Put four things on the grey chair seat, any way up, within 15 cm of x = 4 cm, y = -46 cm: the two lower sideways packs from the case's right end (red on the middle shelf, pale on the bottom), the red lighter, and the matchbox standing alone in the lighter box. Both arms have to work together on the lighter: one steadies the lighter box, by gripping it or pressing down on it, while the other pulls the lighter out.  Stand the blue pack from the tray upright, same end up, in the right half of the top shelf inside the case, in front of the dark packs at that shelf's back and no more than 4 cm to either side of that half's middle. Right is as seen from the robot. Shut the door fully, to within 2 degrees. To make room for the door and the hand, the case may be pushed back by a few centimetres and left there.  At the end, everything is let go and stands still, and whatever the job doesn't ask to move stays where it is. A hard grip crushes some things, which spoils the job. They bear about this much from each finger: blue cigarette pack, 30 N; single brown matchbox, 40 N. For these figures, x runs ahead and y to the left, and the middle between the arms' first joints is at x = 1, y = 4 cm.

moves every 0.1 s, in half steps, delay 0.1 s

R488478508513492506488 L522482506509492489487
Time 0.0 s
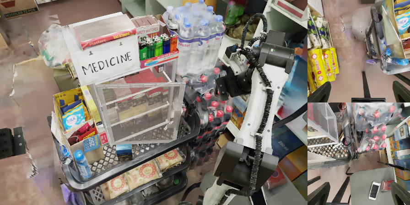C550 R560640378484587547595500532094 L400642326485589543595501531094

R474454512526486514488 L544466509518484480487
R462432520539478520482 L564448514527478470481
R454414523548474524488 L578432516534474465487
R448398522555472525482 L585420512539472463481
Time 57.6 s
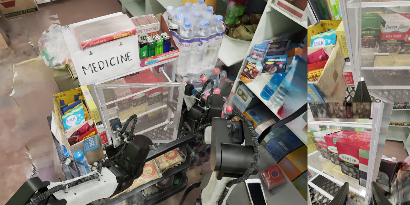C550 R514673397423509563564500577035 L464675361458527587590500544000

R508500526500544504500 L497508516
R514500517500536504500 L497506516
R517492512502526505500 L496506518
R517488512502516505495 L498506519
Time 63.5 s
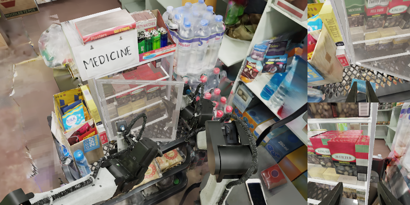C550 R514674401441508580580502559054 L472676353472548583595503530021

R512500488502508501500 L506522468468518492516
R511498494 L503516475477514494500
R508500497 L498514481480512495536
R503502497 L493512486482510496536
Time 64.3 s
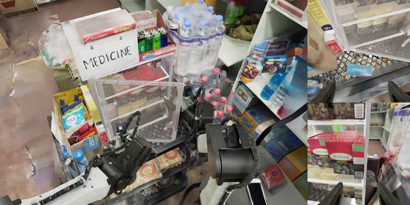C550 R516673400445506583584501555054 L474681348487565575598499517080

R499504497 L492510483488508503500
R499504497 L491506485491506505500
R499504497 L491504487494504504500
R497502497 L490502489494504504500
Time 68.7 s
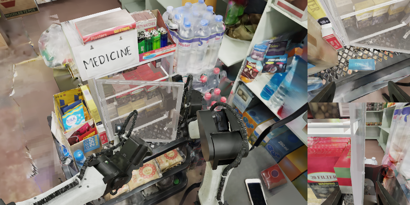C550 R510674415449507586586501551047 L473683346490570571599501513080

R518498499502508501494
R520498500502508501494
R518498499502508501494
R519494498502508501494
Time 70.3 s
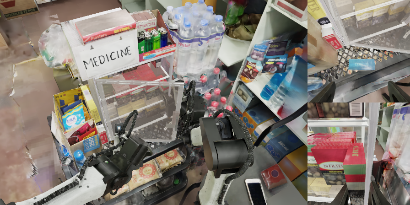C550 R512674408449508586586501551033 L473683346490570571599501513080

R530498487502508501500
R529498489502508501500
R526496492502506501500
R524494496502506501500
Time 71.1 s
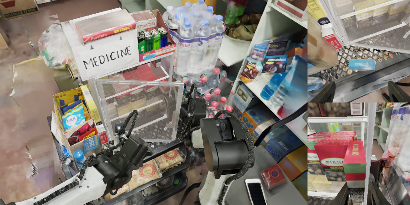C550 R513674406449507586586501551033 L473683346490570571599501513080

R522494499500506500500
R519494502500506500500
R519494502500508500500
R518494504500508500500
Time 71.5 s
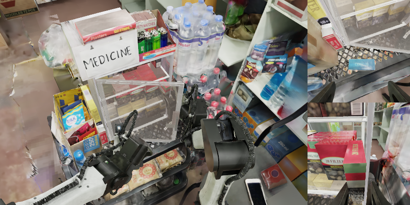C550 R513674405449507586586501551033 L473683346490570571599501513080

R518494504500508500500
R518494504502508501500
R512494503502502501521
R505494503502496501521
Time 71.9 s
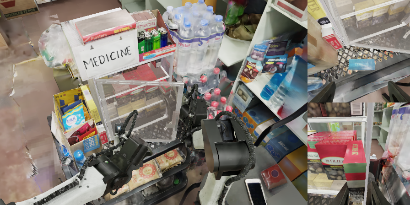C550 R514674405450507586586501551038 L473683346490570571599501513080

R492494498502486501512
R478494494502482501500
R478494494503484499500
R478494496503486499500
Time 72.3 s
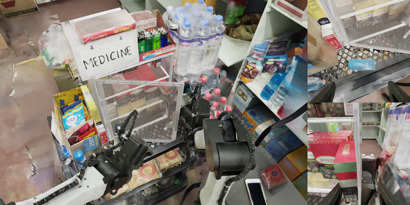C550 R516674405450507586586501550054 L473683346490570571599501513080

R478494496503486499500
R477494498503486499500
R477494498503488499500
R477494498503488499500
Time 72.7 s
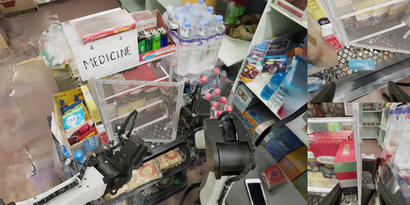C550 R516674405449507586586502551054 L473683346490570571599501513080

R478494499503490499500
R481496498500490500500
R484502497500492500500
R488506497
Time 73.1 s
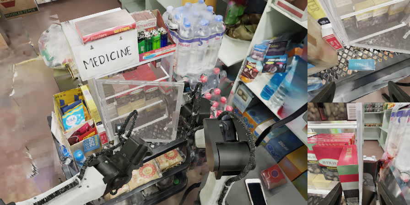C550 R515673406447506585585501553054 L473683346490570571599501513080

R492508498
R496506500
R497504501
R498502499
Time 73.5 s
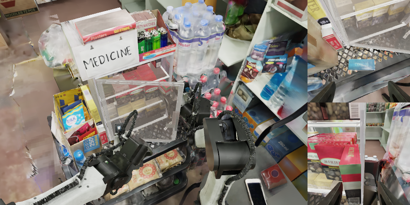C550 R514673405446506584584501554054 L473683346490570571599501513080

hold
R496500494
R494498489500502500500
R494498484
R497498483500506500500
R503498484500506500500
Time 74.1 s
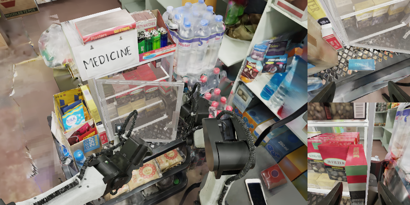C550 R512673405444506583583501556054 L473683346490570571599501513080

R508496486500508500500
R512494488501508498500
R512492488501508498500
R512494488500508500495
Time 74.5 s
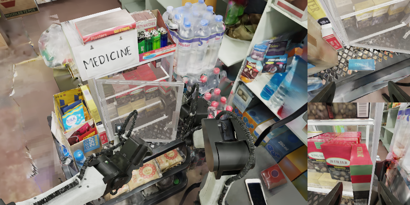C550 R512674404444506583583501556054 L473683346490570571599501513080

R509498491500506500495
R504506495498504499494
R503506499498502499494
R501502498498502499494
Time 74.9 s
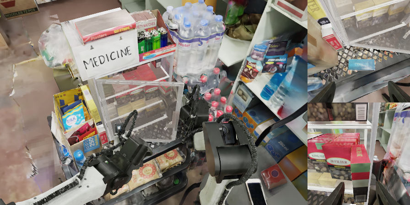C550 R513673403447506584585501553047 L473683346490570571599501513080

R501502498498500499494
R498500499500500500494
R498500499500498500494
R498500499500498500494
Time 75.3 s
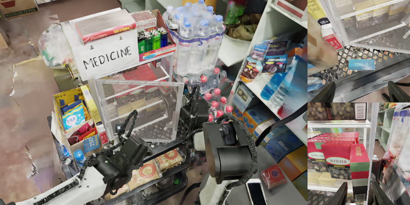C550 R513673403447507585585501553038 L473683346490570571599501513080

R498500499500498500494
R498502499500500500494
R498502499500500500494
R498500499500500500494
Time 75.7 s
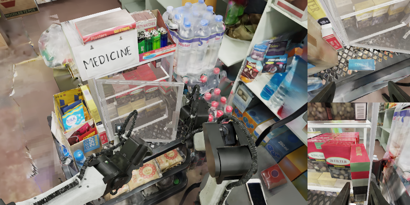C550 R513673403447507585585501553030 L473683346490570571599501513080

R500500500500500500494
R500500500500500500494
R500500500500500500494
R500500500500500500494
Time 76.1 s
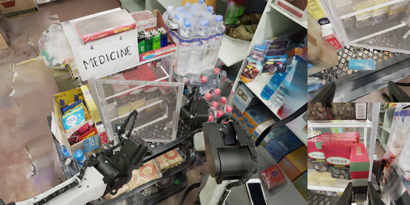C550 R513673403447507585585501553023 L473683346490570571599501513080

R500500500500500500495
R500500500500500500495
R500500500500500500507
hold
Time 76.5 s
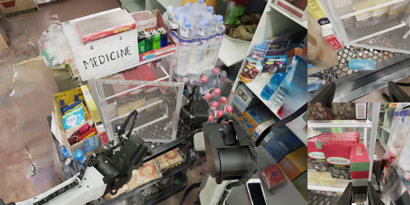C550 R513673403447507585585501553023 L473683346490570571599501513080

hold
hold
R508496493500488500500
R517492486500476500500
R522490477496462498500
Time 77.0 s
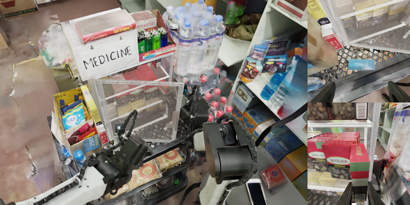C550 R513673402446507584584501554023 L473683346490570571599501513080

R526488472494452495500
R536484464485452489500
R546478457481456485500
R563470459475470478500
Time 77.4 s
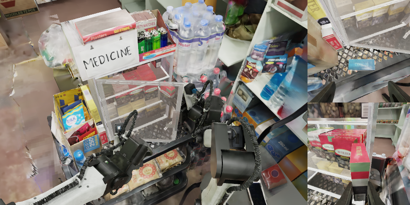C550 R518672398431512571572501570023 L473683346490570571599501513080

R573470465469482472500
R556486475472490479500
R563496478467502476500
R573502476462508474500
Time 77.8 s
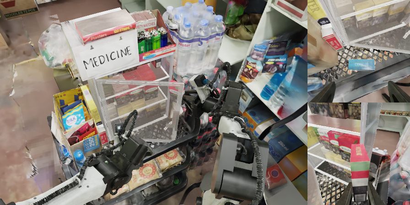C550 R528665395427526563565497576023 L473683346490570571599501513080

R572500467460516473500
R571504460459522475500
R564522446455528479500
R562520442456532480500
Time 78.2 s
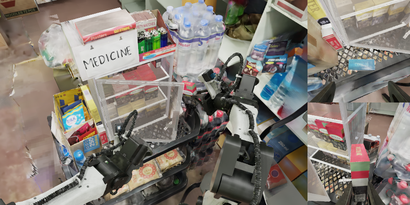C550 R539664393438546564572499570023 L473683346490570571599501513080

R563512445463536481500
R565506449464538481500
R565514449465540484500
R567520449465544486500
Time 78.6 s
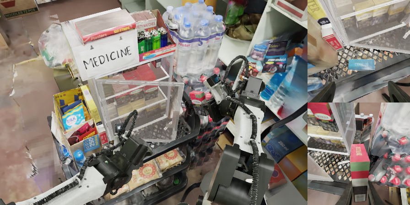C550 R547668385455563563582501557023 L473683346490570571599501513080

R564532446465546490500
R562542441464548492500
R560558437463550499500
R555572433462550500500
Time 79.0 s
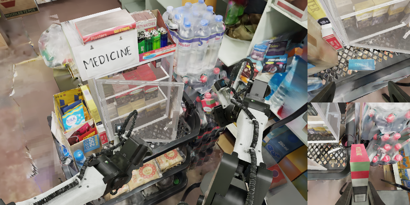C550 R556672379474575561591499541023 L473683346490570571599501513080

R541556449470540504500
R540552450472540503500
R543552449473542501500
R536546455477536503500
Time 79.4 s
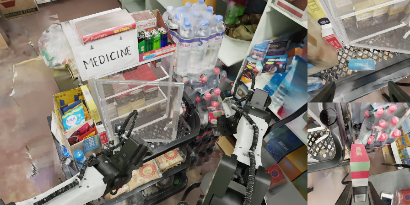C550 R563681371486583553597502524023 L473683346490570571599501513080

R540548452475538502500
R542550451475540502500
R535546457479536503500
R536554455477538503500
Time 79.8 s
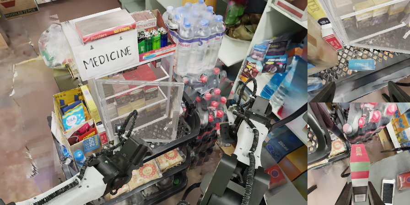C550 R568688365494589545600502509023 L473683346490570571599501513080

R538560456474540504500
R534550465479534503500
R535560463474538504500
R535568463473542505500
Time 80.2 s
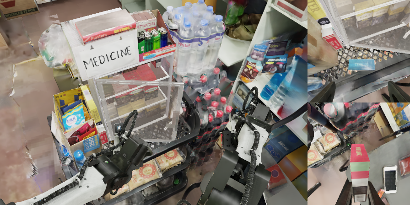C550 R571695359500594535600502495023 L473683346490570571599501513080

R529556470478536505500
R529564465474538508500
R530568463474540508500
R523558469479534508500
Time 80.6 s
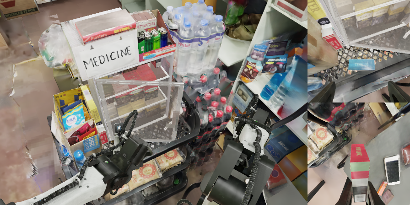C550 R575704354502597524598502481023 L473683346490570571599501513080

R520566461473538510500
R522570462472540509500
R519558469476534509500
R519564464474536508500
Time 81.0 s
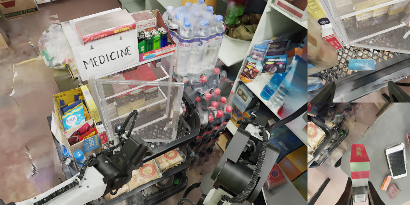C550 R577713350501599512595503468023 L473683346490570571599501513080

R518566462474536508500
R517578459473536510500
R514576460476534509500
R509554471482526505500
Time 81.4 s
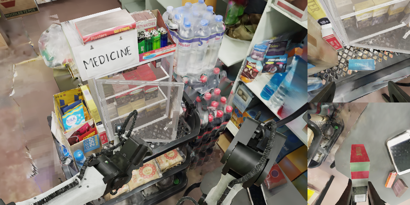C550 R579723347498600502590502456023 L473683346490570571599501513080

R507546479488520503500
R503544479489516504500
R501546478489514504500
R497536477489512504500
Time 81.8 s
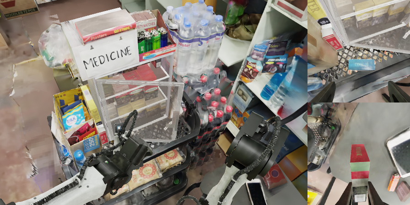C550 R581729346498600499587501451023 L473683346490570571599501513080

R498532479491512505500
R498530479491512505500
R495532478491510505500
R494534475490510507500
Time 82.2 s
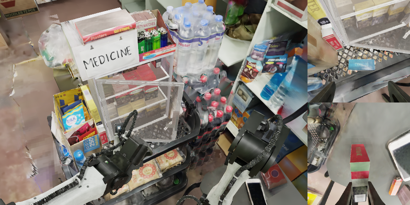C550 R581732347499600499587501450023 L473683346490570571599501513080

R494532475490510507500
R495532478490510507500
R495524478490510507500
R493520477490510507500
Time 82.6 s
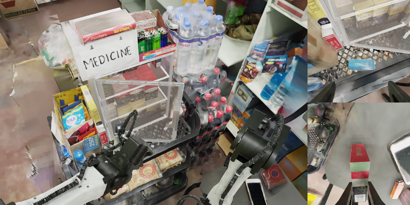C550 R582735346499600499587501450023 L473683346490570571599501513080

R494516475490510507500
R492516474490510507500
R490516473489510506500
R490516473489510506500
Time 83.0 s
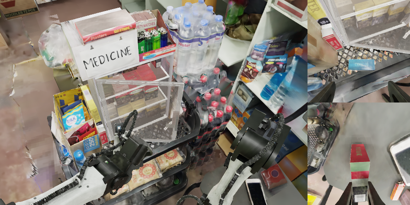C550 R582735347499600500587501450023 L473683346490570571599501513080

R491512476490508507500
R495506482494506504500
R494502489495504502500
R493500490
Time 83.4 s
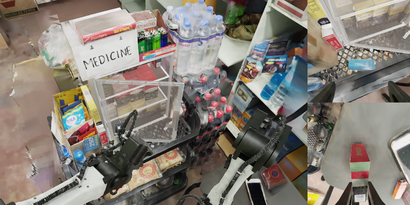C550 R581737344497600497585501447023 L473683346490570571599501513080

R494500493
R494500495
R494500495
R495500497
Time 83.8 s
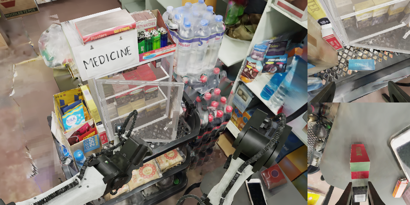C550 R581737344497600496584500446023 L473683346490570571599501513080

hold
hold
hold
hold
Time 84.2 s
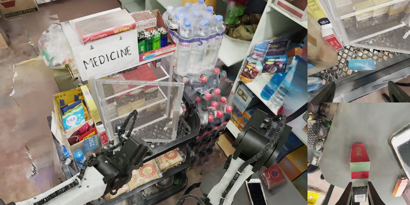C550 R581737343496600495584500446023 L473683346490570571599501513080

hold
R500500500500500500526
R500500500500500500526
R500500500500500500515
hold
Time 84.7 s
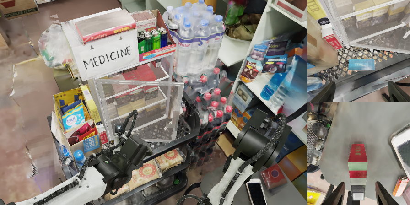C550 R581737343496600495584500446048 L473683346490570571599501513080

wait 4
R500462504
R499422506
R501390516505496498500
R508368535515492491500
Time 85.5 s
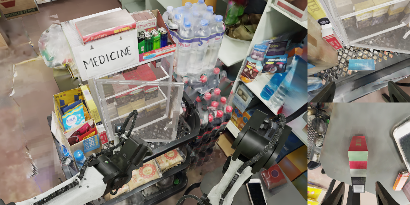C550 R579733341494600492584501445048 L473683346490570571599501513080

R504374544525484489500
R493386543527476490500
R489396548533470491500
R490398559538464489500
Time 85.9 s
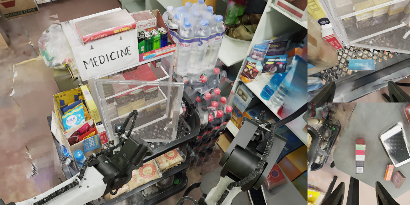C550 R580717345501600501586500449048 L473683346490570571599501513080

R491396568545460488500
R490392575548458487500
R486392579550456488500
R482392582550454488500
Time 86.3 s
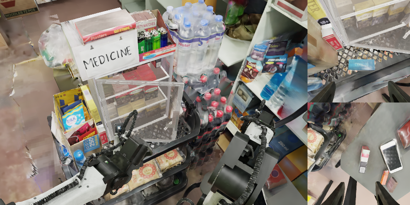C550 R579705351505599516593501462048 L473683346490570571599501513080

R474394581551450490500
R468394580550448492500
R461396581549446494500
R453396584550446497500
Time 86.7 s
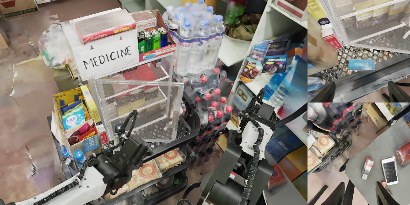C550 R575695358503595532598504481048 L473683346490570571599501513080

R445398582549444498500
R441396581549442498500
R437394579551442499500
R435392578550442501500
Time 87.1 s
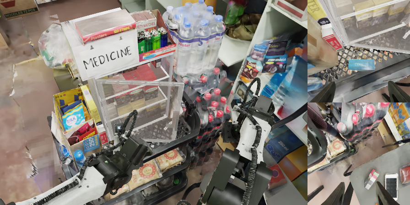C550 R568686366492589544600507503048 L473683346490570571599501513080

R434392577552442502500
R432394577551442504500
R429406573552444506500
R428416570550444510500
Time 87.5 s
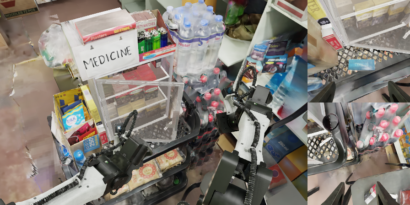C550 R560677374479582554596507527048 L473683346490570571599501513080

R428426570551446513500
R432424577557448515500
R433426579562450518500
R433428579566450519500
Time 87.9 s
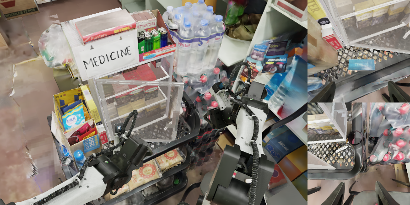C550 R551675380461573556588512546048 L473683346490570571599501513080

R429432577568452520500
R427440572564452523500
R421452563565456526500
R420460560564460527500
